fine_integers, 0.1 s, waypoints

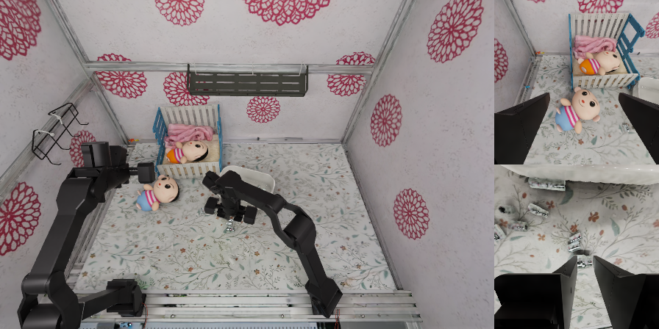R 275 -8 59, -1 0 -100, -27 -96 0, 20. L 348 303 287, 77 -1 -63, -1 -100 1, 86. Camera -126 -65 881, 63 0 -77, -1 -100 0
27469,-751,5882,31124,-4258,-82,1962,34826,30290,28744,28274,-56,13400,8600

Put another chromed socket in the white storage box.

25256,-13,4536,31218,-3336,-71,2140,34818,30248,28772,28266,-87,13413,8600
